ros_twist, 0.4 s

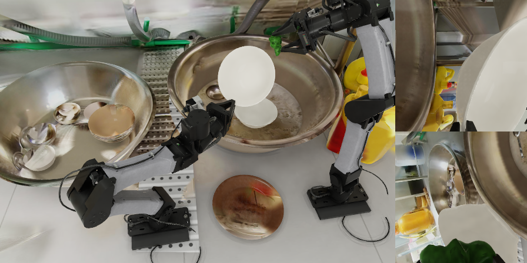R 288 -106 466, 38 74 -55, -23 -50 -83, 53. L 206 46 312, 71 -71 5, -3 3 100, 7. Camera -436 254 944, 65 -11 -75, -16 -99 0

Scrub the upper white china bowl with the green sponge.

right_twist: {linear: {x: -0.079, y: 0.017, z: 0.027}, angular: {x: 0.35, y: 0.10, z: 0.34}}
right_gripper: {position: 0.050}
left_twist: {linear: {x: -0.065, y: 0.024, z: 0.082}, angular: {x: -0.40, y: -0.11, z: -0.29}}
left_gripper: {position: 0.000}
